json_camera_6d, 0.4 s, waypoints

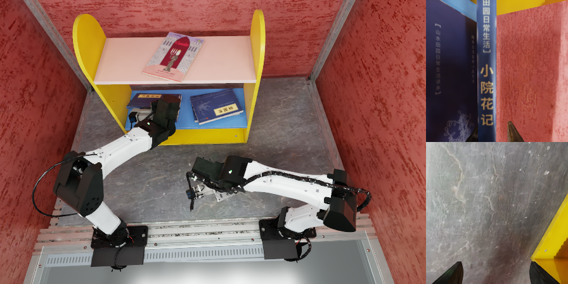R 20 140 799, -9 20 98, -36 -92 15, 62. L -207 -146 896, -31 -56 77, -2 -81 -59, 22. Camera 919, -2 -49 -87
{"right": {"position": [0.020, 0.140, 0.799], "rotation": [-0.927, 0.340, -0.159, -0.364, -0.919, 0.153], "gripper": 0.062}, "left": {"position": [-0.207, -0.146, 0.896], "rotation": [-0.950, 0.196, -0.242, -0.016, -0.807, -0.590], "gripper": 0.022}}

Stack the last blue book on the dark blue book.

{"right": {"position": [0.020, 0.140, 0.799], "rotation": [-0.925, 0.343, -0.164, -0.366, -0.919, 0.148], "gripper": 0.061}, "left": {"position": [-0.216, -0.133, 0.913], "rotation": [-0.938, 0.191, -0.289, -0.012, -0.851, -0.525], "gripper": 0.032}}
